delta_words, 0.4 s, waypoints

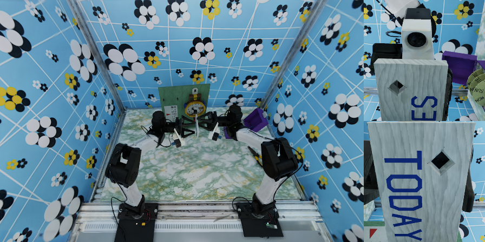R 83 616 506, -100 -1 0, 1 -100 0, 45. L 47 624 470, 100 0 -3, 0 100 -2, 79. Camera 893, -1 77 64, 100 2 0

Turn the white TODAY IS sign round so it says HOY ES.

R close 45 L right 11 up 8 away 7 tipaway 1 ccw 2 open 1
